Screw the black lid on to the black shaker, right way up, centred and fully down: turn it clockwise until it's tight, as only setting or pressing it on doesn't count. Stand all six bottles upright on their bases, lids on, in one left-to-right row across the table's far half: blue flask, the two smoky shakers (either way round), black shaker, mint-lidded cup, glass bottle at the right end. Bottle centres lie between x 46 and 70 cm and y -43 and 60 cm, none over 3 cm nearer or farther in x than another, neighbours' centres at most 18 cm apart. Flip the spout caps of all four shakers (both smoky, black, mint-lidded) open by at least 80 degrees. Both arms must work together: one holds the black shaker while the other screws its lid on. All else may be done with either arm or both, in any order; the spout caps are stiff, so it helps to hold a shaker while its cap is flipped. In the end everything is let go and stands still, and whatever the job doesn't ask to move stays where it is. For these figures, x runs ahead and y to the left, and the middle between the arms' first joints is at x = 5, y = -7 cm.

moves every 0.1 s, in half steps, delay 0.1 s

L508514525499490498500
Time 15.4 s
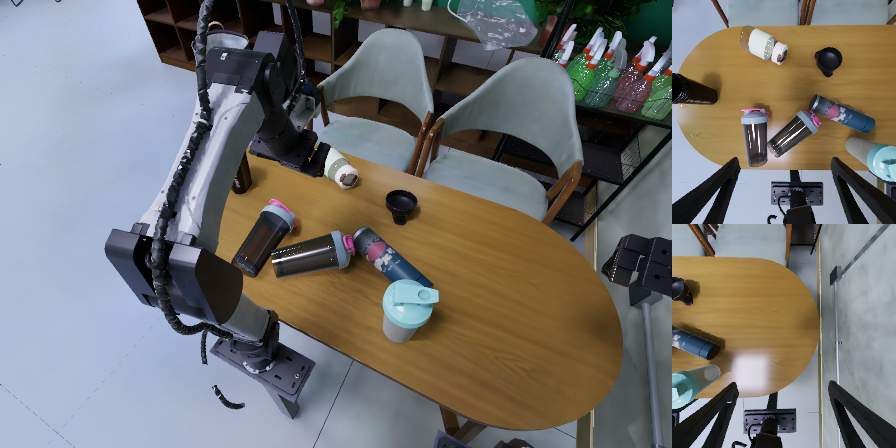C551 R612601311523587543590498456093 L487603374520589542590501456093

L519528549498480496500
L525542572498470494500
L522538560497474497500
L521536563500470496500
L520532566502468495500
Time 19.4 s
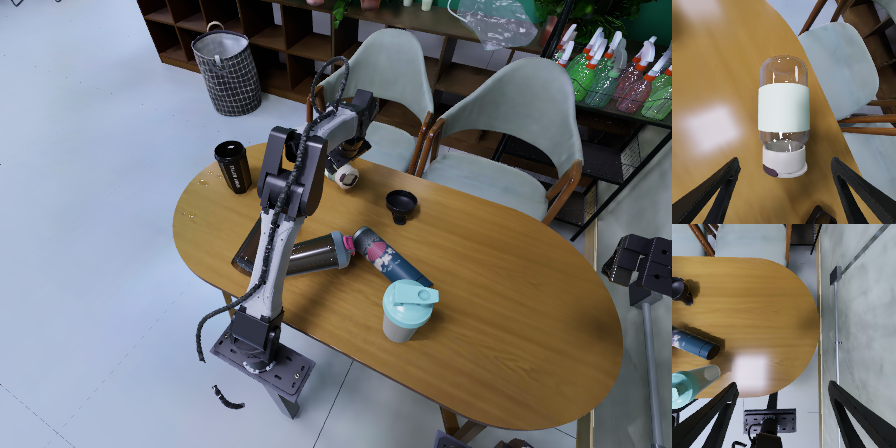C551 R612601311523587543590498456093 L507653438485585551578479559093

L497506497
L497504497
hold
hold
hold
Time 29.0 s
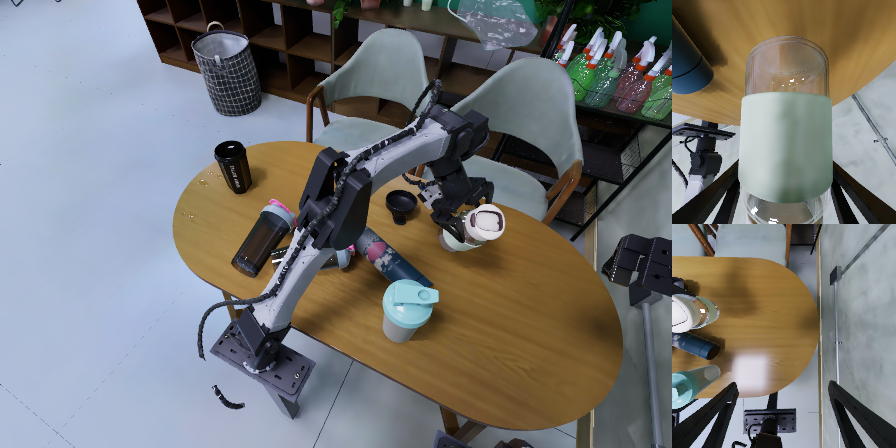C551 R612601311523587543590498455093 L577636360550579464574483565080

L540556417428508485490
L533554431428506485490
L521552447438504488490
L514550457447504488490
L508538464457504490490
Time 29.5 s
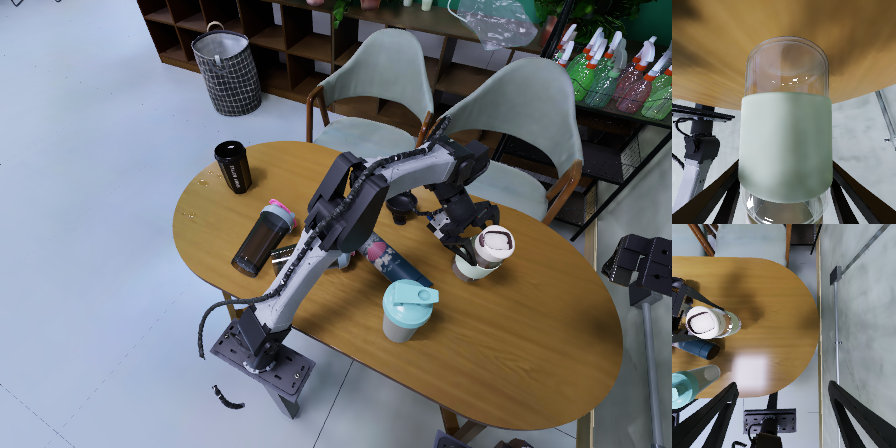C551 R612601311523587543590498455093 L583645352553566447575493566080

L503538466460504493490
L502538469465506495490
L499542468466506497490
L495540467465506500490
L492538466466506502490
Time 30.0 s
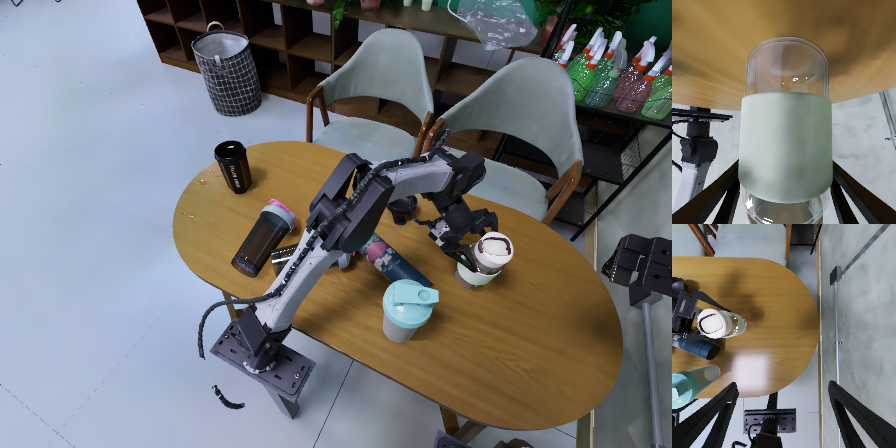C551 R612601311523587543590498455093 L585651351556561444574493566080

L492534466468504501490
L492536466468504501490
L492536466468504501490
L490536467468504501490
L488536468468504503490
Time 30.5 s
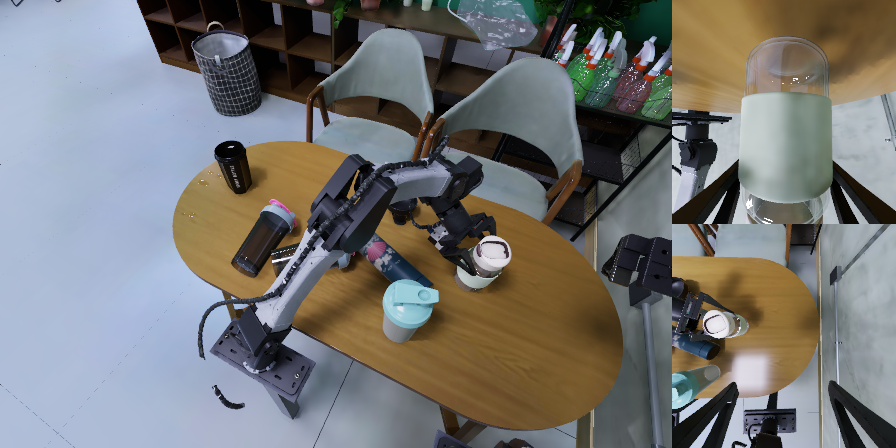C551 R612601311523587543590498455093 L585654351557559443574492566080

L486536467470506506490
L485536470471504508490
L485536470471504508490
L485536470471504508490
L484536468471504508490
L485534471474504509490
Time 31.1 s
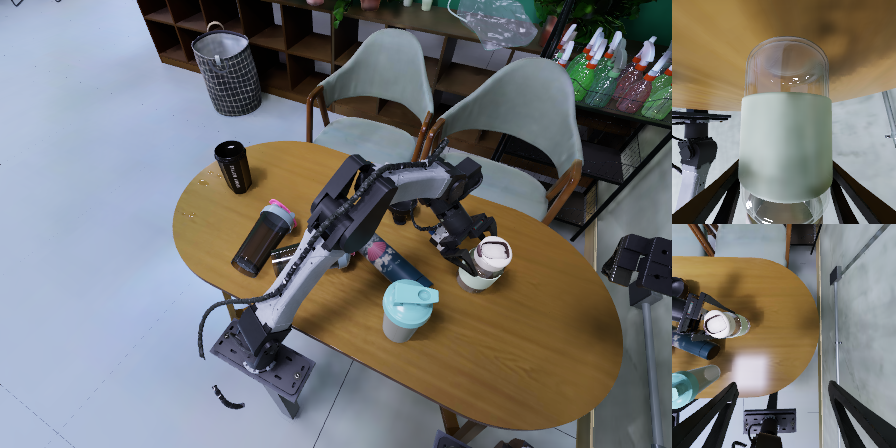C551 R612601311523587543590498455093 L586654350558556441575492566080

L485534476478504510490
L485532485486502513490
L485532491493500514490
L486532493497500514490
L487530495499500513490
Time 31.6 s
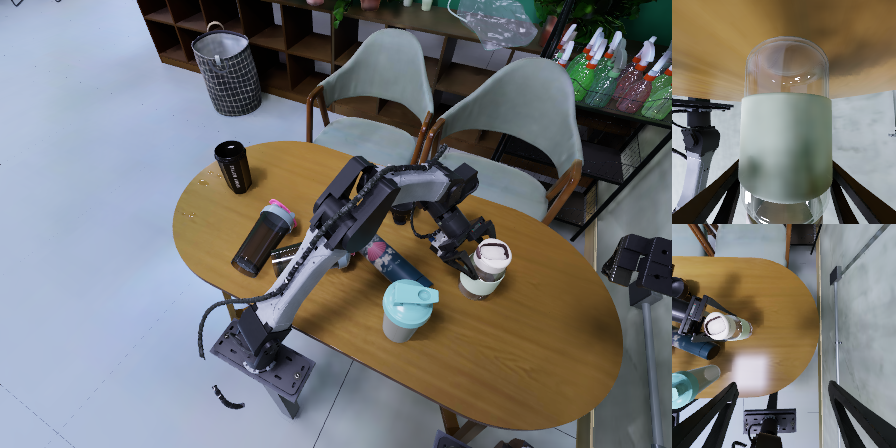C551 R612601311523587543590498455093 L585654348558549435576497566080

L487532495499500513490
L488530497499500513490
L488528497501500513490
L488528498501500513490
L491528499501498513490
